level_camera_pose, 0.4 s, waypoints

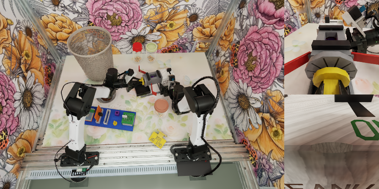R 167 889 612, -27 29 92, 96 2 28, 85. L -14 828 583, 94 20 26, 27 1 -96, 20. Camera 937, 0 86 51, 100 0 0
R542722403473529592596502528085 L497707396594520526527501404020

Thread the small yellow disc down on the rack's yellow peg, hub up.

R542722403473529592596502528075 L486709391592529527531489406009
